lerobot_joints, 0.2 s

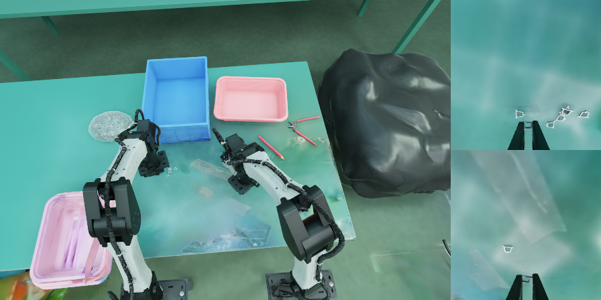R joints 25 112 80 -59 0 -13, 323 -81 43, -1 -1 -100, 61 -79 0, 10. L joints 0 123 92 -60 0 -17, 403 232 25, -1 0 -100, 29 -96 0, 8. Camera 47 -16 899, 44 -1 -90, -6 -100 -2
{"right_j1.pos": 24.7, "right_j2.pos": 112.3, "right_j3.pos": 80.4, "right_j4.pos": -59.1, "right_j5.pos": 0.1, "right_j6.pos": -12.7, "right_grip.pos": 11, "left_j1.pos": 0.2, "left_j2.pos": 123.1, "left_j3.pos": 92.4, "left_j4.pos": -59.8, "left_j5.pos": 0.2, "left_j6.pos": -16.7, "left_grip.pos": 9}

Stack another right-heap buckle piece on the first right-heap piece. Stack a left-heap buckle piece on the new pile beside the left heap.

{"right_j1.pos": 26.4, "right_j2.pos": 113.2, "right_j3.pos": 80.8, "right_j4.pos": -58.0, "right_j5.pos": 0.2, "right_j6.pos": -15.4, "right_grip.pos": 7, "left_j1.pos": 0.8, "left_j2.pos": 123.0, "left_j3.pos": 93.1, "left_j4.pos": -60.6, "left_j5.pos": 0.1, "left_j6.pos": -15.1, "left_grip.pos": 5}
